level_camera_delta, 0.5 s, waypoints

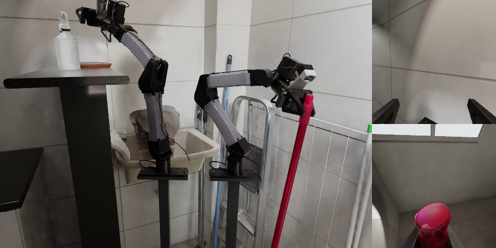R 350 152 692, 11 31 -94, -99 -7 -14, 27. L -444 -194 1198, -76 -37 53, 57 1 82, 92. Camera 476, 0 26 97, 100 0 0

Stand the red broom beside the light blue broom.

R496483499495501497473 L500500500500500500501
